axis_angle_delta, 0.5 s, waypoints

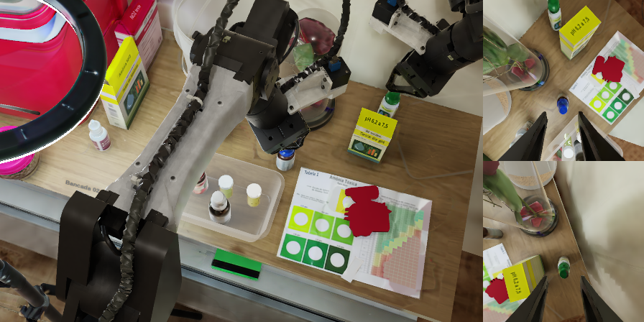R 484 -219 112, 33 28 -90, 65 -76 0, 46. L 420 -29 109, 10 -41 -91, -97 -24 0, 45. Camera 40 107 777, 45 -8 -89, -17 -99 0

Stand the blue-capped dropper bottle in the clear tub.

right position: -0.1 0.0 -0.1; rotation: -0.36 0.93 -0.01 0.4; gripper: 4.6
left position: 0.4 -0.2 -3.3; rotation: -0.66 -0.75 0.00 1.2; gripper: 4.6
